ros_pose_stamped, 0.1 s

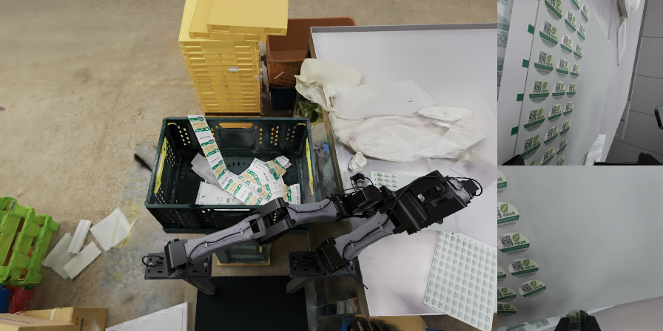R 150 -573 50, 4 -7 -100, -34 -94 6, 13. L 216 -489 51, 27 -87 -41, 11 -39 91, 80. Camera -158 1 1008, 48 0 -88, -1 -100 -1
right_pose: {position: {x: 0.1504, y: -0.5735, z: 0.0497}, orientation: {x: 0.985, y: -0.170, z: 0.024, w: 0.033}}
right_gripper: {position: 0.0128}
left_pose: {position: {x: 0.2160, y: -0.4892, z: 0.0508}, orientation: {x: 0.830, y: 0.122, z: 0.084, w: 0.537}}
left_gripper: {position: 0.0801}

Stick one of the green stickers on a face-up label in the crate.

right_pose: {position: {x: 0.1474, y: -0.5755, z: 0.0666}, orientation: {x: 0.985, y: -0.169, z: 0.019, w: 0.031}}
right_gripper: {position: 0.0101}
left_pose: {position: {x: 0.2157, y: -0.4907, z: 0.0815}, orientation: {x: 0.825, y: 0.119, z: 0.082, w: 0.547}}
left_gripper: {position: 0.0799}
